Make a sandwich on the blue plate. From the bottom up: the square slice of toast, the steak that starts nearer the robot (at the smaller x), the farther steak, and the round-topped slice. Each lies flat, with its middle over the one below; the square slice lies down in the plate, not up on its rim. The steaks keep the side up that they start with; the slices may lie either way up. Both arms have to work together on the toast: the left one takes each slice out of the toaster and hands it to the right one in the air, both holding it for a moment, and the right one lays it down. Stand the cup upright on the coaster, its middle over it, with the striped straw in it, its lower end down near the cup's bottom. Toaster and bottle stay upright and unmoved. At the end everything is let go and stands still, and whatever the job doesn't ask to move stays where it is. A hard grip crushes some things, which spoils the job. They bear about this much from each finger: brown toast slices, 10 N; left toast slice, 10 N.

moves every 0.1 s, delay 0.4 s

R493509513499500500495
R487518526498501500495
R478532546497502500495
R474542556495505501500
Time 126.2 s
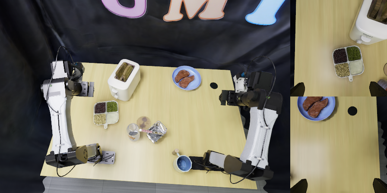C563 R604673339503589546600500493092 L426673351502588547600501494092

R471547561494506501500
R471548562494508500500
R471547563495508500500
R471543566497508500500
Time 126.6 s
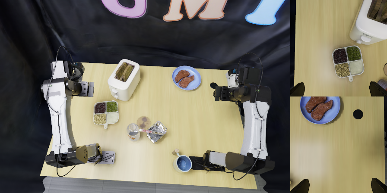C563 R598680350501589545600501496086 L426673351502588547600501494092

R472538569500507500500
R471537570501507500500
R471540567501506500500
R471544566501505500500
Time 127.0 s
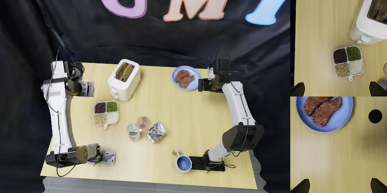C563 R588700370502594534600501494086 L426673351502588547600501494092

R477543553502504500500
R483541541503504500500
R492534524504503500500
R496529516505503499500
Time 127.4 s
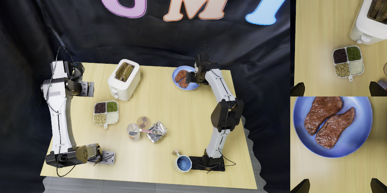C563 R578718392503596529600500490086 L426673351502588547600501494092

R499518507503502499500
R500512500
R499505502
R499504503
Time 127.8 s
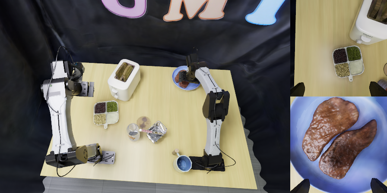C563 R573733404503595530599501488086 L426673351502588547600501494092

R499503503
R499503503
R499504502
R499503501
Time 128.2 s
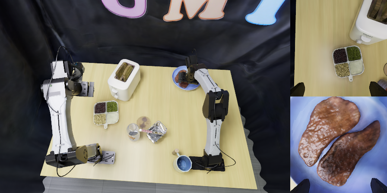C563 R574736404503595531599501487086 L426673351502588547600501494092

hold
hold
hold
R498504498496500502500
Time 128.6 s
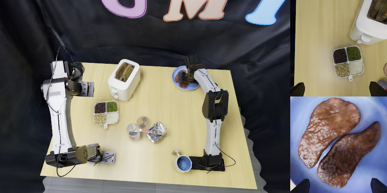C563 R573737404504595531599500487086 L426673351502588547600501494092

R497508497492499504500
R495510497490499506500
R492506501492499509500
R492498504496499508500
R495493505500500506500
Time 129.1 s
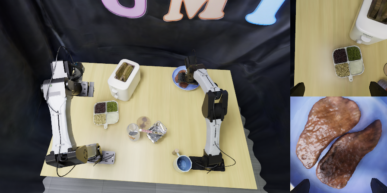C563 R574739403505596528599499486086 L426673351502588547600501494092

R499490505501500505500
R500490505502500504500
R501490505502500504500
R502490505502500503500
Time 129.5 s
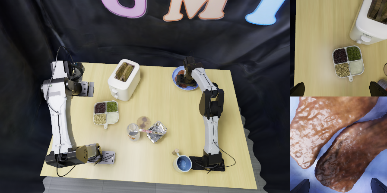C563 R571744401501598517599501488086 L426673351502588547600501494092

R502491505
R500493503
R499496501
R499497500
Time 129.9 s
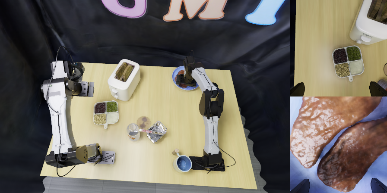C563 R571743402499598517599504487086 L426673351502588547600501494092

R499497500
hold
hold
R501505500
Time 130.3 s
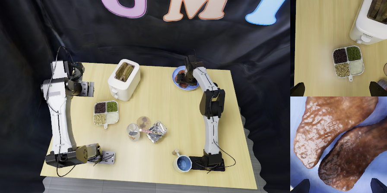C563 R571742403497598519599506487086 L426673351502588547600501494092

R501512500
R504515499
R508518496
R512515495
R514512497
R510510496
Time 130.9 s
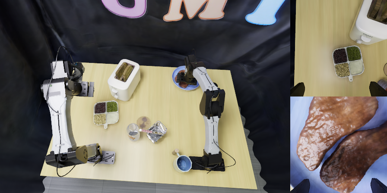C563 R571742404497598521599506487086 L426673351502588547600501494092

R505509496
R501509495
R500509495
R500509495
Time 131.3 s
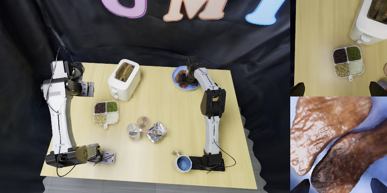C563 R574744404497598520599506487086 L426673351502588547600501494092

R501507495
R501507495
R501507495
R501506495
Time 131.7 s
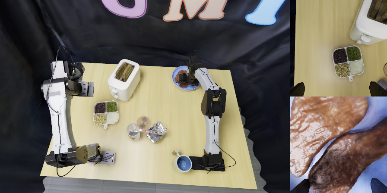C563 R575745404497598521599506487086 L426673351502588547600501494092

R501506496
R500506496
R500506496
R500505497
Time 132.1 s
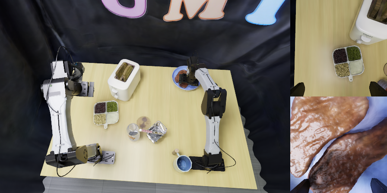C563 R575745404496598521599507487086 L426673351502588547600501494092

R501505497
R501505498
R501505498
R501505498
R501505498
R501504498
R501504498
R501504498
R501504498
R501504498
R501504498498500499494
R501504498498500499494
R502504499499500499488
R503504499499501498488
R503504499499501498488
R505504500499501497488
R506504500499501497488
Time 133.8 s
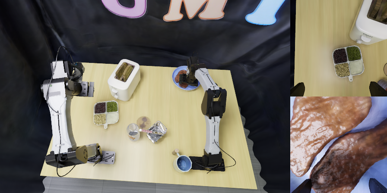C563 R574745404495598521599508488079 L426673351502588547600501494092

R506505500499501497488
R505505499499501498488
R504506499499501498488
R502507499499501499488
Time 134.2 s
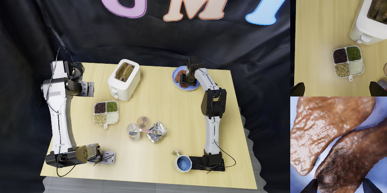C563 R573745404494598521599509488062 L426673351502588547600501494092

R501507499498501499488
R500508498498500500488
R499508499498500501488
R499508499498500501488
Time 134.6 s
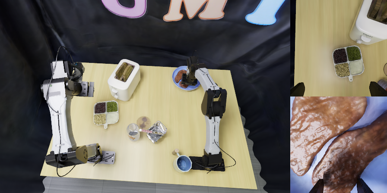C563 R575744404496598521599507487045 L426673351502588547600501494092

R497508499498500502488
R497508500499500502488
R496508500499501502488
R495508499498501503490
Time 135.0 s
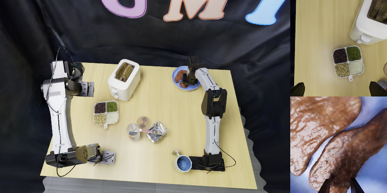C563 R576744404498598521599504487028 L426673351502588547600501494092

R495508498498501503492
R495508500499501503495
R495508500498501504500
R495508499498501503500
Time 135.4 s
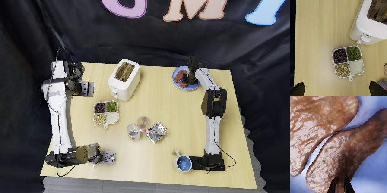C563 R576744404500598521599503488010 L426673351502588547600501494092

R494508499498500503500
R495507500499500503500
R495507500499501503500
R496507499498501503500
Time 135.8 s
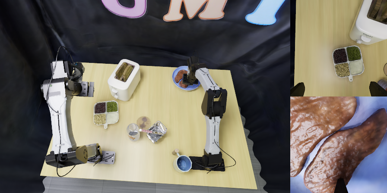C563 R577744403500598521599503487000 L426673351502588547600501494092

R496507499498500503500
R495507499498500503500
R495507500499500503500
R495507500499501503500
R495507499498501503500
R495507499498500503500
R496507499498501503500
R495507500499501503500
R495507500499500503500
R496507499498500503500
R496507499498501503500
R495507499498501503500
R495507500499500503500
R495499500499500503540
R495490499498501503540
R496487500500502501540
R494482504503504500540
R491479506505506499532
R488476506507508498513
R488476508508506499500
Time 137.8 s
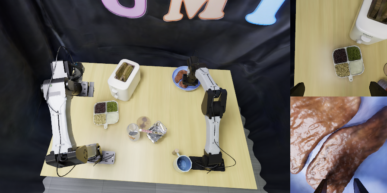C563 R576744402498598518599504488044 L426673351502588547600501494092

R493476509508505499500
R499474512508504499500
R501473513509504499500
R502472514509503500500
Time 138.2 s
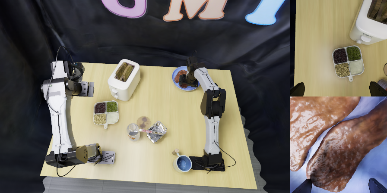C563 R574744400499599515599503484080 L426673351502588547600501494092

R502473514509503500500
R501473513509502500500
R500474512508502500500
R499475510507501501500
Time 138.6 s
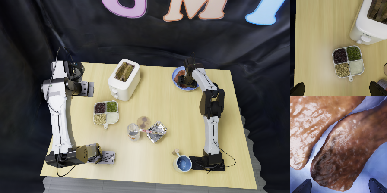C563 R572745399501599514598502483080 L426673351502588547600501494092

R499477509506500501500
R499485505504500501500
R499494502
R500502499
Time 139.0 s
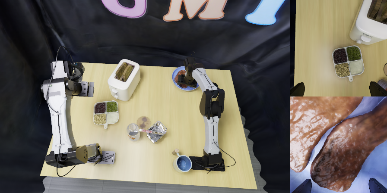C563 R573743401502599517598502480080 L426673351502588547600501494092

R500504499
R500504499
R500504499
R500504499
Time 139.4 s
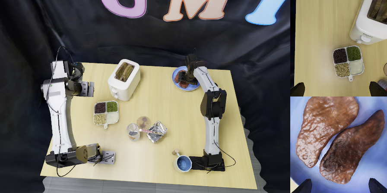C563 R573737403501597522598503480080 L426673351502588547600501494092

R499504499
R499504499
R500504499
R500504499
R500504499
R500508497499500500508
R500513495499500500508
R500519492
R501519490
R501514493
R501513494
R501511495
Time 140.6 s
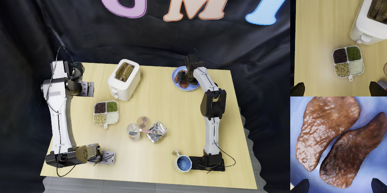C563 R572740403501597523598504480088 L426673351502588547600501494092

R501511494
R501508494
R501506494
R500503495
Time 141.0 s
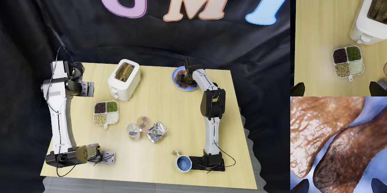C563 R573745403501597523598503480088 L426673351502588547600501494092

R501503495
R501504495
R501504495
R500502496
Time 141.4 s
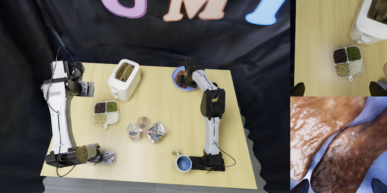C563 R573746402501597523598503480088 L426673351502588547600501494092

R500502496
R501502496
R501502497
R500502497
R500502498
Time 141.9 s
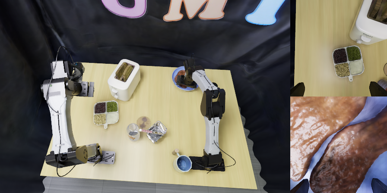C563 R573747402501597523598503480088 L426673351502588547600501494092

R500502498
R500502499
R500502499
R500502499
R500502499
R500502499
R500502499
R500502499
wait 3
R500502499499500500494 L507501509502502499495
R500501499500500500494 L513501518505505499495
R500501500500500500488 L526503534508509498495
R500501500500500500488 L536506544509511496495
R499501500500500500488 L544508551510513495495
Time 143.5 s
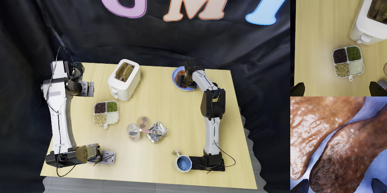C563 R573747402501597522598503480087 L426673352502588547600501494091

R499500501500499500488 L546510552510513494495
R500500501500499500488 L547512552510514494495
R499500501500499500488 L547514552510514494495
R499489501500499500488 L545519549509514495495
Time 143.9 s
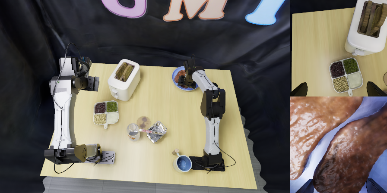C563 R573747401502598522598502480071 L434673364508582557599502484084

R499478501500499500494 L542524545508513495495
R499468504502499500494 L533530535504510496495
R498460511505499501494 L527534527501507497495
R498464515507500501504 L519536518499505498495
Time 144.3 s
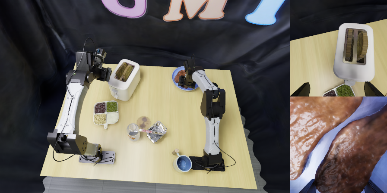C563 R573747401502598521598502480066 L449676384521571567595501469076

R498472516508500501500 L515535514499503499495
R498480513507500501500 L510524507499502499495
R499482511506500500500 L508512502499502499495
R499482511506500500500 L506503500500501499495
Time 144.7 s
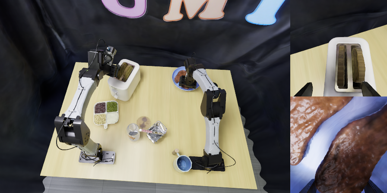C563 R573741398502599516598501480066 L459686398530565570592500461068

R499482511506500500500 L506500500500501499495
R499484509505500500500 L505500500500501499495
R499488506504499500500 L505501500500501499495
R500492504 L504501500500501499495
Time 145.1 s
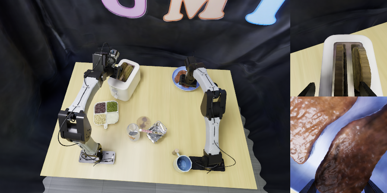C563 R573741399502599517598502480066 L460692399530566569592500460062

R500493502 L503501500500501499495
R500493502 L502502500499501500495
R500494502 L501501500500500500495
R500494502 L501501500500500500495
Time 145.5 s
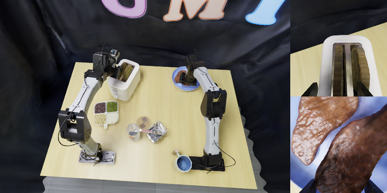C563 R573738401502598520598503480066 L461692399530566569591500459055

R500494502 L500500500500500500495
R500496501 L500500500500500500495
L500500500500500500495
L500500500500500500495
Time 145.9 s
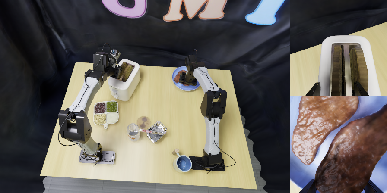C563 R573738401501598520598503480066 L462692399531566569591500459047

L500500500500500500495
L500500500500500500495
hold
hold
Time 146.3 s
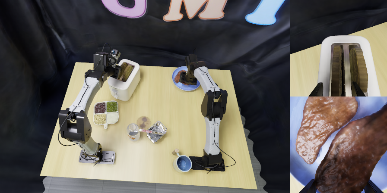C563 R573736401501598522598503480066 L462692399531566568591500459040

hold
hold
hold
hold
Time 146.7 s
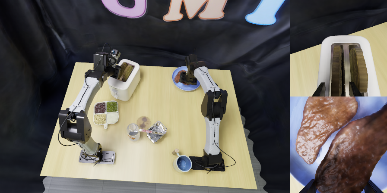C563 R573736401502598522598503480066 L462692399531566568591500459035

R506491492499503500500
R511481486499506500500
R524474471499510500500
R535473459499514500500
R546489450498516500500
R552503448498517500500
R547526450496515500500
R539539455495514501500
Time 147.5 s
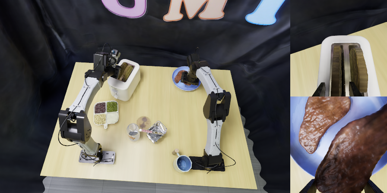C563 R575729396502597523597503478066 L462692399531566568591500459035

R526552466495510501500
R517558474495508501500
R509552482495506501500
R506544485494504501500
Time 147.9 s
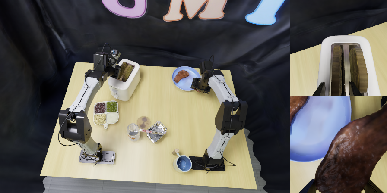C563 R589727381506597525593504464066 L462692399531566568591500459035

R505532489494504501500
R505527488493504500500
R505526488492504500500
R505525488492503501500
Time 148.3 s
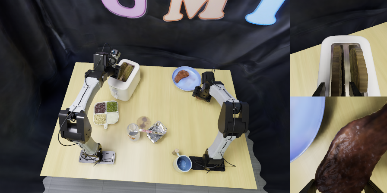C563 R593740375507596526591505459066 L462692399531566568591500459035

R505525489492503501500
R505524489493503501500
R504520490494503501500
R502511494496502501500
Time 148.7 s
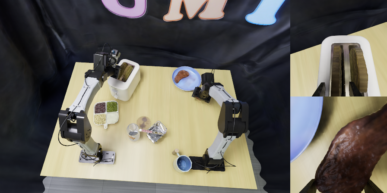C563 R593741375507596527591505459066 L462692399531566568591500459035

R500503499
R500501500
hold
hold
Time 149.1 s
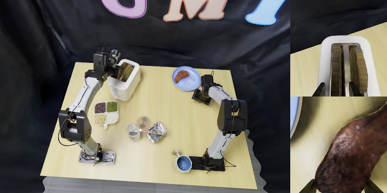C563 R594747373507597521590503457066 L462692399531566568591500459035

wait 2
R499499501500500500518
R499498501501500500518
R499483501501500500511
R499468501
